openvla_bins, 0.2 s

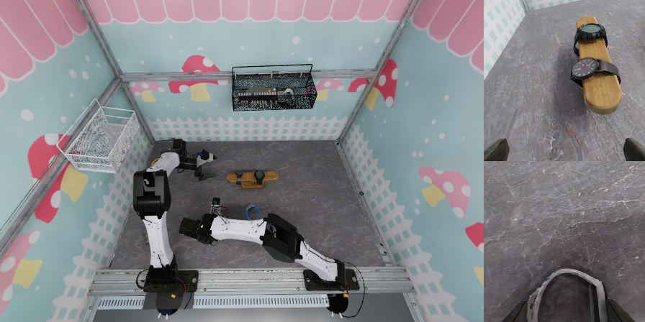R -107 264 882, 8 1 100, 99 9 -8, 64. L -132 28 957, 90 13 41, 7 89 -44, 92. Camera 888, 0 -62 -78

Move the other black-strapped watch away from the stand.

128 129 129 128 128 128 140 128 128 128 128 128 128 255
